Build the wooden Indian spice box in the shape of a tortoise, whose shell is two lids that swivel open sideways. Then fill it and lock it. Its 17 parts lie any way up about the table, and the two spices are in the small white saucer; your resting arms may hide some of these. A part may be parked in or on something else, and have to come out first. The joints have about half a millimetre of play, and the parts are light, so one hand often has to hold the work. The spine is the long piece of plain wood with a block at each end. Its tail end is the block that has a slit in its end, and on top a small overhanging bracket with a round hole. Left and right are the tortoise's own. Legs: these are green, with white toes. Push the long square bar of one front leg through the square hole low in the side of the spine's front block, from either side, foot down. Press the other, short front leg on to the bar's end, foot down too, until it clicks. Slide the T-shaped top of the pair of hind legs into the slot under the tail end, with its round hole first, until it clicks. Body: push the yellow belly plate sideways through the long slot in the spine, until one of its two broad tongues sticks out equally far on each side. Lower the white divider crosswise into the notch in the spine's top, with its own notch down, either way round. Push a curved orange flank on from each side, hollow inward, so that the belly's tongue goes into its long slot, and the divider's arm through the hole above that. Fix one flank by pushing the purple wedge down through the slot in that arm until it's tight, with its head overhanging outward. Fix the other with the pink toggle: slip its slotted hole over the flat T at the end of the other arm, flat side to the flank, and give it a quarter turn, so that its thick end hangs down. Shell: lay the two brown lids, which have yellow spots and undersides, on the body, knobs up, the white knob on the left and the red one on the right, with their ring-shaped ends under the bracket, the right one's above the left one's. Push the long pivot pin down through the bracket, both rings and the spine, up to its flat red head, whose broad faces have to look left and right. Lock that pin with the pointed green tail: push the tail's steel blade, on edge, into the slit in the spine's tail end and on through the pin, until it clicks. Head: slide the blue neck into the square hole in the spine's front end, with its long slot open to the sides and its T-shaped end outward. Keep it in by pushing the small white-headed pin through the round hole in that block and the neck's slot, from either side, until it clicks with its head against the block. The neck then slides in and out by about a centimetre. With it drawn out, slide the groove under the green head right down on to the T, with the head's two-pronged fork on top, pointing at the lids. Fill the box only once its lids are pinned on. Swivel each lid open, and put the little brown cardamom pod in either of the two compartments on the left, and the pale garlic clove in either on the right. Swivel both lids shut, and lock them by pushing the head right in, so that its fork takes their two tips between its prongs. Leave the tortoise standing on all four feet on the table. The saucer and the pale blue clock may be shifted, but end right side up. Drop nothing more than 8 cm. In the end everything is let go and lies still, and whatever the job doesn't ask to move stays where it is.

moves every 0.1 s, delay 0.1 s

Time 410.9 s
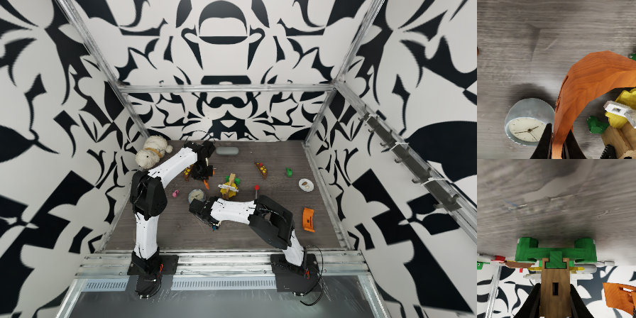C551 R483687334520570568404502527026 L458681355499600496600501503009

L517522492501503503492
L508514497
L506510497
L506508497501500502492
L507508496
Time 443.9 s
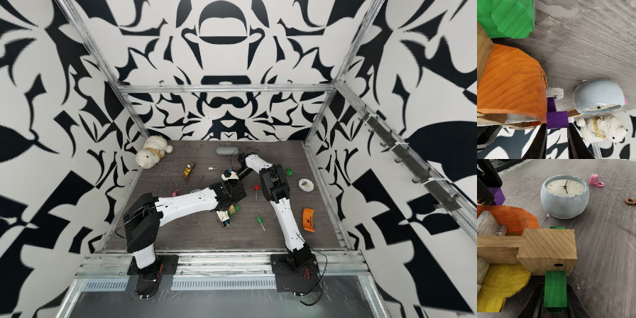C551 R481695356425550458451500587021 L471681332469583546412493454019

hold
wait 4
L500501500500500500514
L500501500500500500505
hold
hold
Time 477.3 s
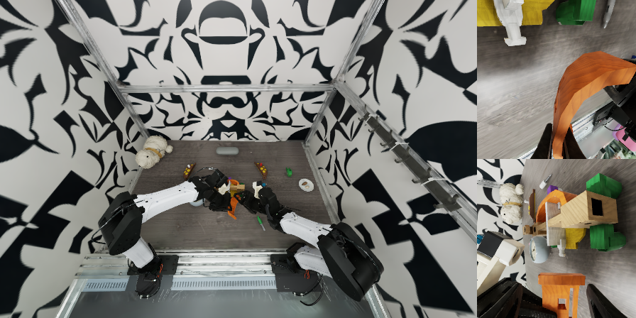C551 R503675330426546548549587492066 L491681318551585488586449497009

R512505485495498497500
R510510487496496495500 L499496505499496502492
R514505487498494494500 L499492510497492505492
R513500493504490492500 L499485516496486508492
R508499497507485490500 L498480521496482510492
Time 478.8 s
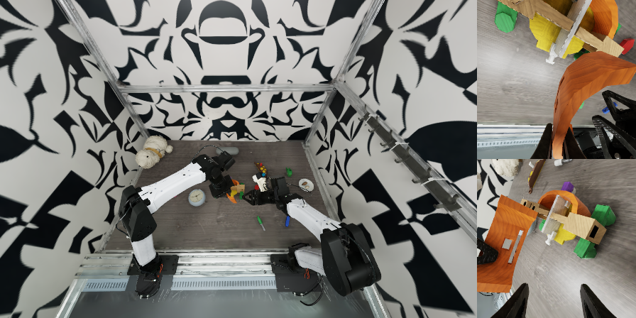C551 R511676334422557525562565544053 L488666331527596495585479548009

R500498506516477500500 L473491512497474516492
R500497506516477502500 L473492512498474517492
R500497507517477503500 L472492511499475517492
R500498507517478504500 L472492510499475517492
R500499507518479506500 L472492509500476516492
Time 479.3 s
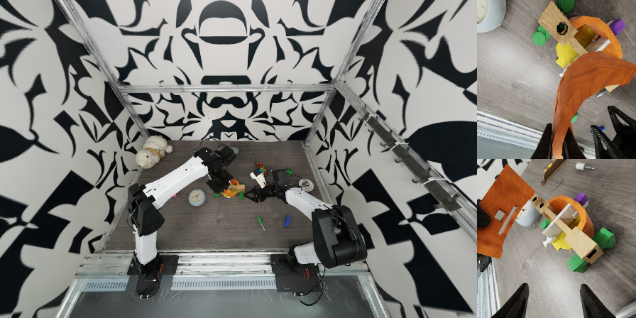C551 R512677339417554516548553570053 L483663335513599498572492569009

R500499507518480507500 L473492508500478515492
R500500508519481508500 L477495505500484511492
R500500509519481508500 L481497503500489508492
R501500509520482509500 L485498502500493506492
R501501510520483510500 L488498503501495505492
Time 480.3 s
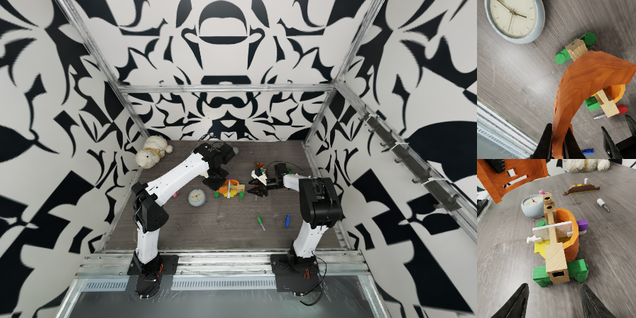C551 R515682350408538506512514598053 L476661337501600499558500582009

R502501503510493510500
R502501502506495508500
R499499501505496507500
R495498501504496507500
R493500501504496507500
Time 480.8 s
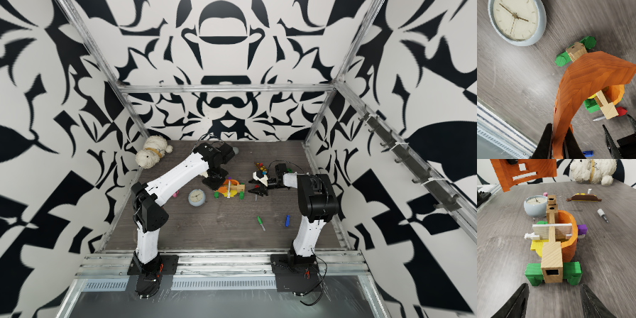C551 R515684351406533505506503600053 L476661337501600500557500582009

R492501501503496507500
R495500500501497506500
R495498499500498506500
R496497497498498505500
R497497496497498505500
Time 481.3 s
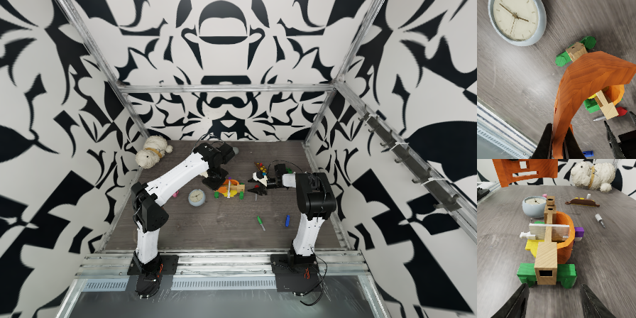C551 R514684354405530506505496600053 L476661337500600499557500582009

R497498494495498504500
R497499495495498504500
R497499495495499503500 L501498500
R498499497496499502500 L501498500
R499499498 L501498500
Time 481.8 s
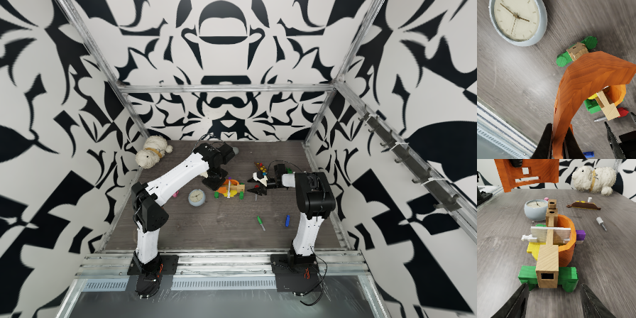C551 R514684352404527504503498600053 L476661337500600499557501582009

L501498500
L501498500
L501498500
hold
hold
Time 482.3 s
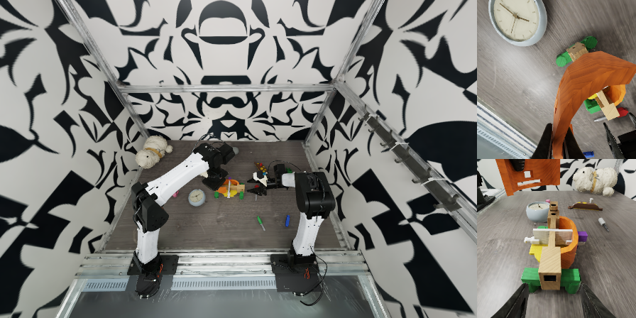C551 R513684352404526503503500600053 L476661337500600499557500582009

R498501498
R496501496
R494502495500501500500
R493503494
R492501497
R491499501
R491498503503502499500
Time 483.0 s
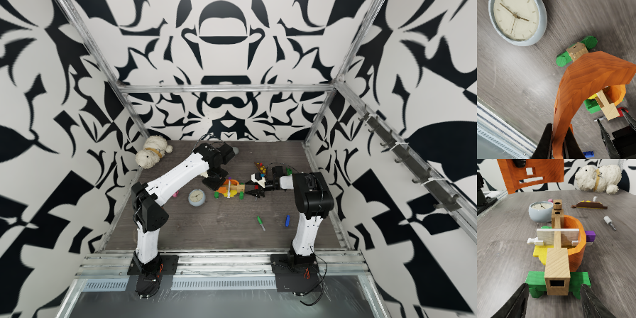C551 R510686350403525501502503600053 L476661337500600499557501582009

R492499503502502499500
R493500503502502499500
R493500504503502498500
R492502503503503498500
R492504503502503497500
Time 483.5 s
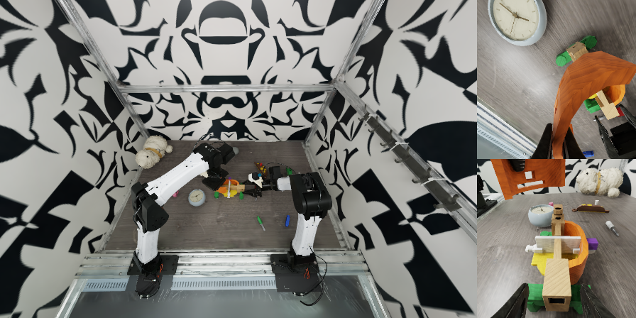C551 R507685350403524501501503600053 L476661337501600499557500582009

R495504503502503497500
R499502505502503498500
R502503505502503498500
R502503504502503498500
R502504503502503497500
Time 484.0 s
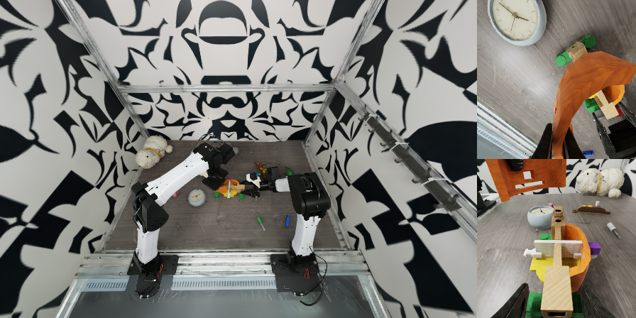C551 R504685350403524501502502600053 L476661337501600499557500582009

R502504503502503497500
R502504501501502498500
R502502501
R501500501501501499460
R501499501501501499460
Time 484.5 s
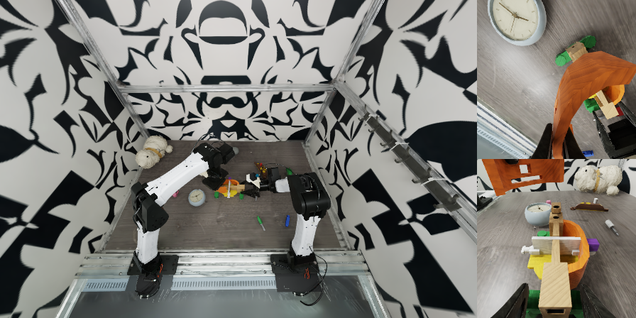C551 R505686351404526503504501600033 L476661337501600499557500582009

R500499500501500500466
R501499500500500500475
R500499500500500500475
R500498500500500500475
R500490500
R500481500
R499480497500507500490
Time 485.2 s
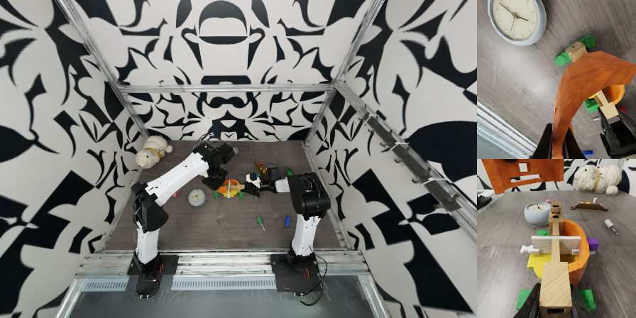C551 R505686350404527503504502600026 L476661337501600500557500582009

R497480494501512501490
R494483493503517502490
R491483497504519503490
R490484501505521503490
R490484504505523503490
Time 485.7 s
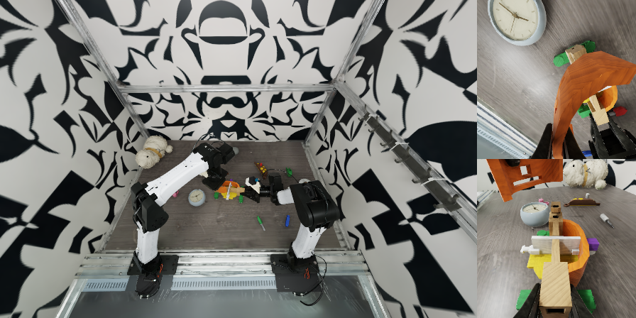C551 R504685344407530520522504597026 L476661337501600500557500582009

R490484506505524503490 L500512500
R492484508506526503490 L500523501
R494484510506526503490 L499537499
R495484511506526503490 L499546500
R499484515505523503490 L501541502
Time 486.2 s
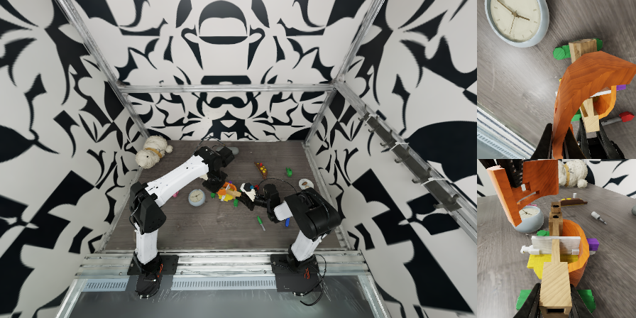C551 R499685339412530538541503591026 L475667336499600498557502582009

R500485516505524503490 L501540502
R500485515505524503490 L499544500
R502485516505524503490 L498550498
R504485518505525503490 L504552502497500502492
R504485518505524503490 L508551505495500503492
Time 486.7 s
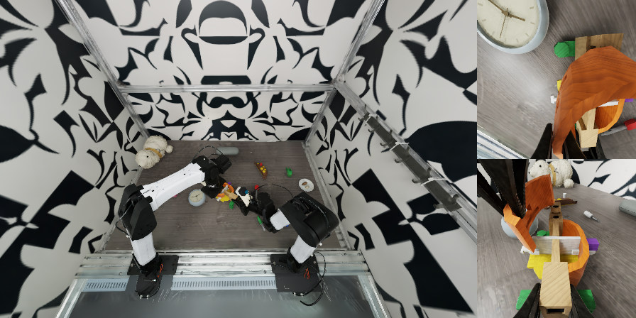C551 R494685336421531553556502583026 L473675336503600505557494582009

R506486518505523503490 L510548506494500503492
R508490519505521504490 L510546505494500502492
R510493520504518505490 L511544505494500501492
R511495520504516505490 L511543505495500501492
R512497520504515504490 L511542505495499500492
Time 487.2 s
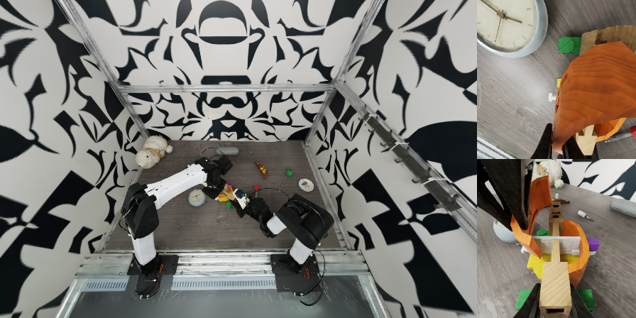C551 R493685335426530560563500578026 L473676336500600504558496581009

R511498519504514503490 L510541503494499500492
R511500518503513503490 L509540502494499500492
R509501514503509502490 L503530499495500502492
R507497514503508503490 L499524498496499502492
R507498512502508502490 L498524497496499503492
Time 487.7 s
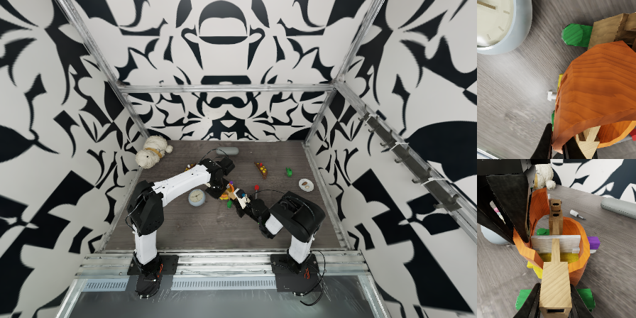C551 R494687337429528565568500574026 L476681338503600503558496581009

R507498512502507502490 L497523497496499503492
R507498512502507502490 L497523497496500503492
R507498512502507502490 L497523497496500503492
R507498512502507502490 L497523497496500503492
R507498512501507502490 L497523497496500503492
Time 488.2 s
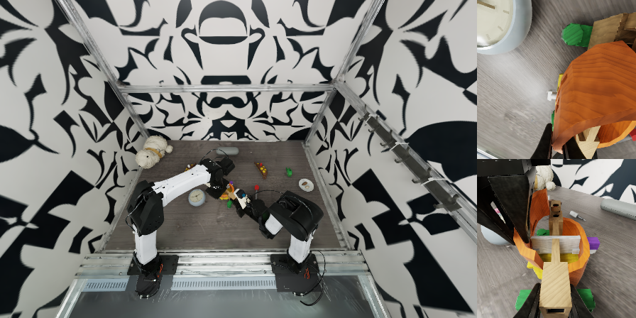C551 R494687337429527565568500574026 L476681338503600503558496581009

R507498512501507501490 L497523497496500503492
R507498512501507501490 L497523497496500503492
R507498512501507501490 L497523497496500503492
R507498511501507501490 L497523497496500503492
R506498511501507501490 L497523497496500503492
R507498511501507501490 L497523497496500503492
R500500500500500500490 L500500500500500500492
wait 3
L496496496
L493492492
L487492487
L481492482
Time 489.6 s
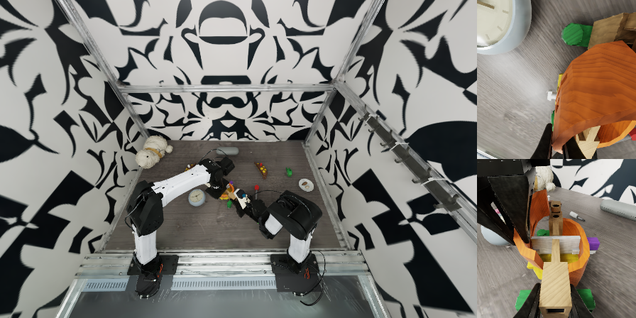C551 R494687337429527565568500574026 L476681337504600503558495581009

L479492480
L480490482500500500492
L488490490499499497492
L494491495497499495492
L498493499496499493492
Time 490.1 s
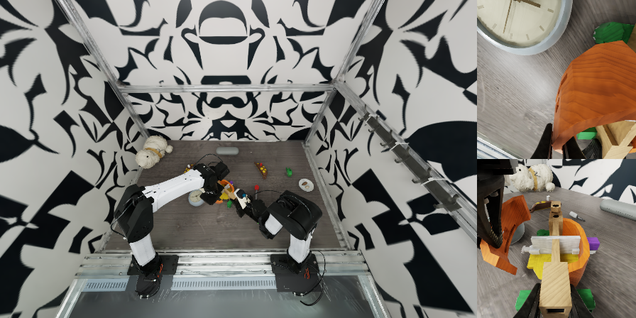C551 R494687337429527565568500574026 L471682330504600499557498582009

L499494498495499493492
L500496496494500494492
L500498495493500494492
L500500495492500494492
L500502496492500494492
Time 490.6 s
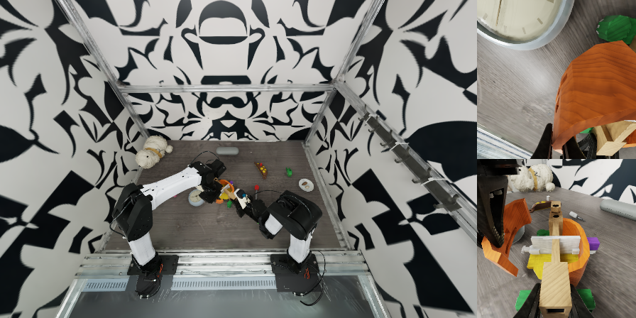C551 R494687337429527565568500574026 L472682331514599493555499584009

L500504495491500495492
L500504495491500495492
L501504495491500495492
L501503495491500495492
L502505497492501495492
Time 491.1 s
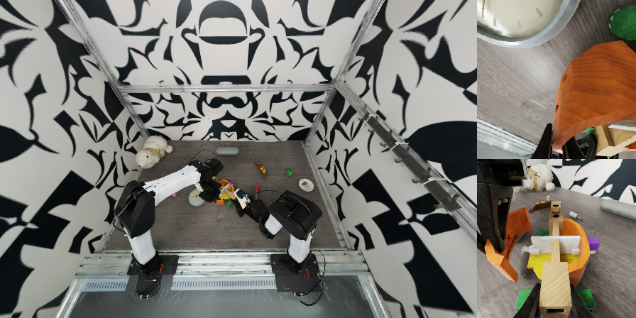C551 R494687337429527565568500574026 L472684330521596484553503584009

L503506498493501496492
L502503499495501497492
L504500502497501498492
L505498504
L506498506
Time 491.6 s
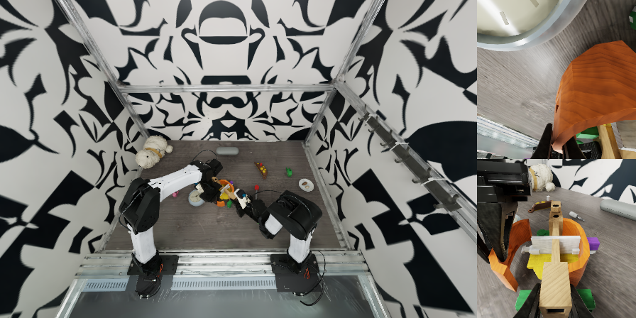C551 R494687337429527565568500574026 L473687330524595478554506584009

L506499506
L505498506
L504497504
L502496502
L501495501
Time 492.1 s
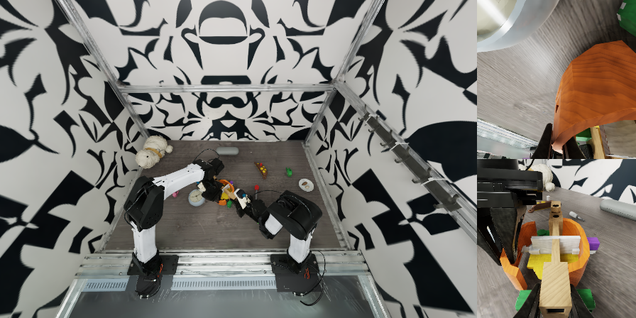C551 R494687337429527565568500573026 L475688332524594478554506584009

L501496500
L501496500
L500496500
L500498498
L499499497
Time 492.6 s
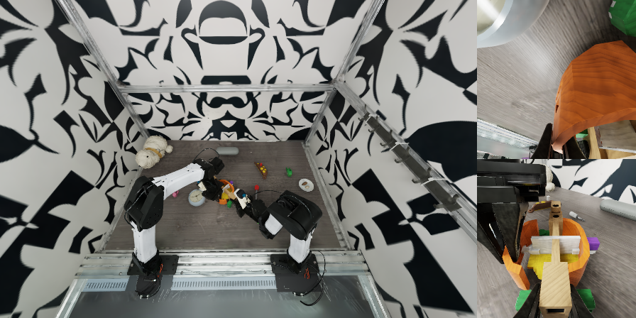C551 R494687337429527565568500573026 L476687333525594479554505584009

L498500497
L498500498
hold
hold
hold
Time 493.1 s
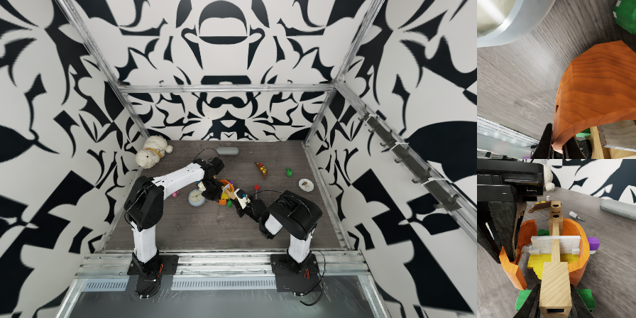C551 R494687337429527565568500573026 L475687332524594477554506584008

hold
L501500503501499499492
L501500505
L501500505
L501500505
L501500505
L500500504
L500500504
L500500504
L500500503
L501500503
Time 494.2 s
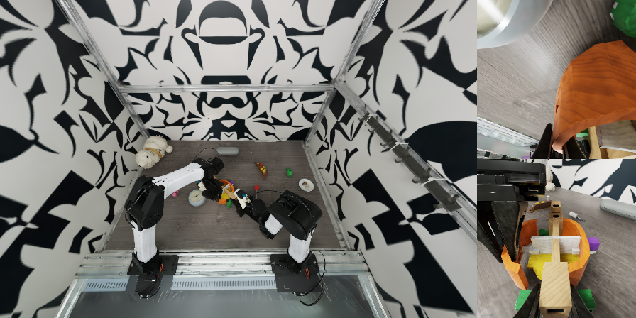C551 R494687337429527565568500573026 L475687333525594478554506584008

L501500502
hold
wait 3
L501500500
L502500501
L503500502
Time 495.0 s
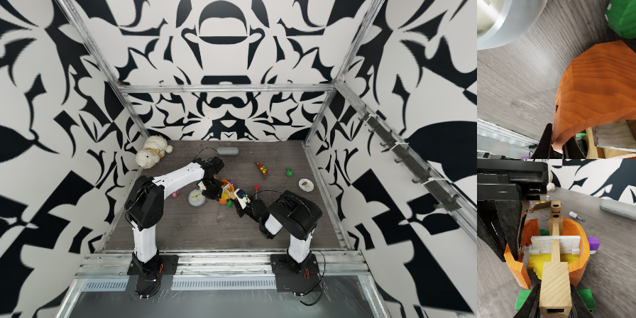C551 R494687337429527565568500573026 L475687333525594478554505584008

L503500501
L503500501
L503500500
L503500500500500500492
L502500500
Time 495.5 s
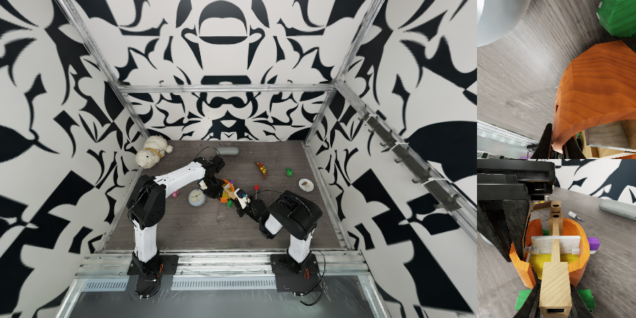C551 R494687337430527566568500573026 L477687335526594479554504584008

hold
hold
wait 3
L501499499
L502499500
hold
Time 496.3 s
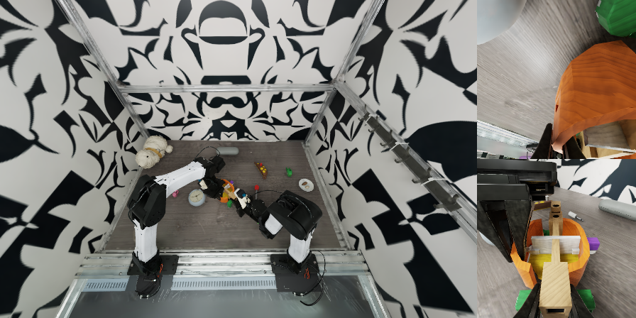C551 R494687338430527566568500573026 L477687335526594479553504584008

hold
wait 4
L501500499500501501492
L502500500
L503500501
L502500502
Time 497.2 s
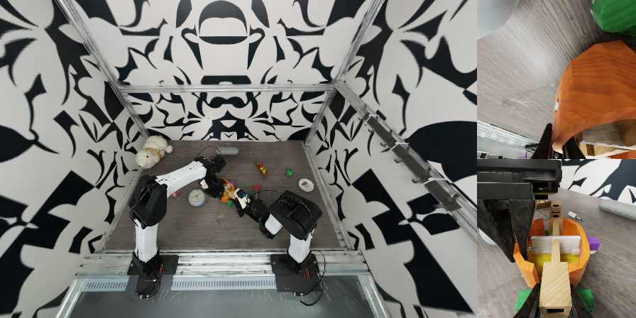C551 R494687338430527566568500573026 L478686336526594479554504584008

L501500502
L502500502
L503500503
L503501503
L502501503
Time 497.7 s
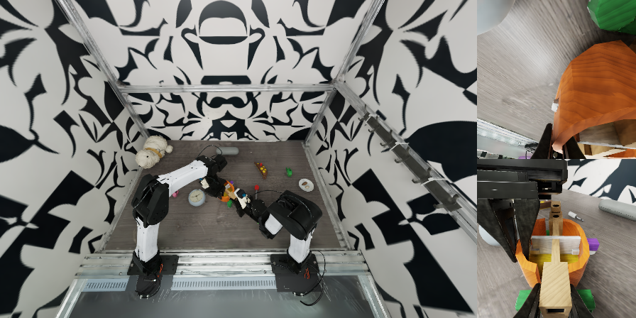C551 R494687338430527566568500573026 L478686336524594478554506584008

L502501503
L502501503
L502501503
L502501503
L502501503
L502501502
L502501502
L501501502
L501500502
L501501502
L501501502
L501501502
L501500502
L501500502
L502500503
L503500504
L503500504
L504500504
L503500503
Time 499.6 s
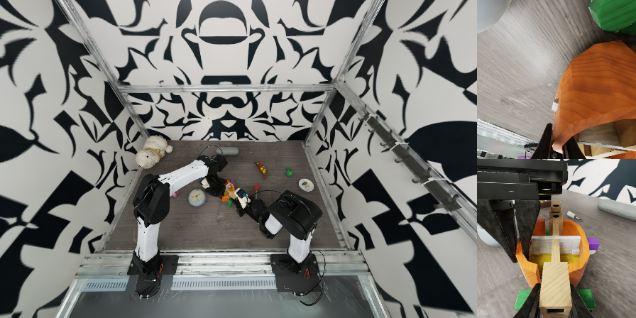C551 R494687338430527567569499572026 L479687337524594478554506584008

L502500503
L502500502
hold
hold
hold
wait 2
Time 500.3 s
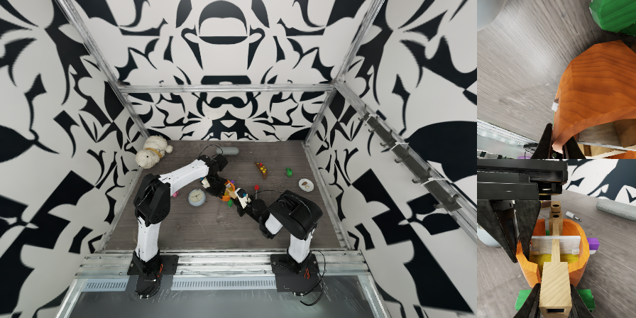C551 R495687338431527567569499572026 L479687337524594478554506584008

L497500501
L493500500
L492501501
L492501501
L492501501
L492500500
L492500500
L492500499
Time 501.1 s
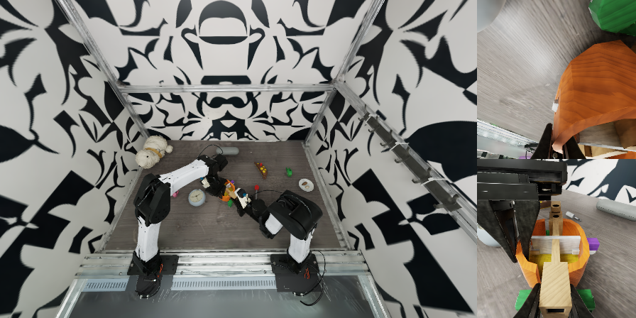C551 R495687338431527567569499572026 L479687337525594477554506584008

L492500499
L492500499
L492500499
L492500498
L492500498
L492500498
L495500498
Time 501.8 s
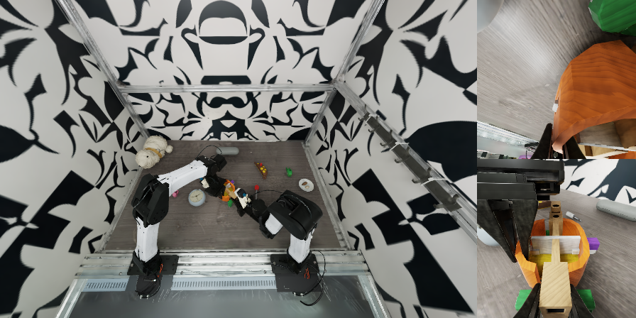C551 R495687338431527567569499572026 L479687337527594478555503584008

L497500497
L500499496
L502499495
L502499496
L502499496
L502499497
L502499497
L502499496
L502499496
L502499496
L502499498
L501499498
hold
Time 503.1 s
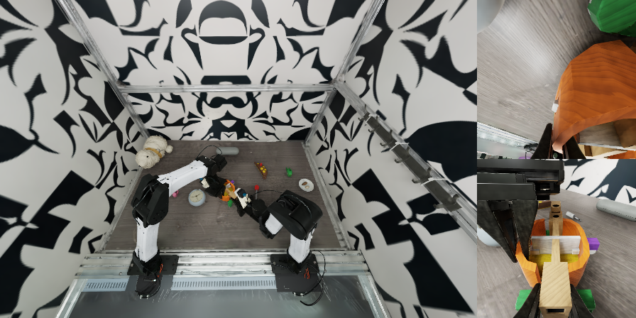C551 R495687338431527567569499572026 L479687337526594479554504584008

L500499498
hold
hold
L499500498
L497500497
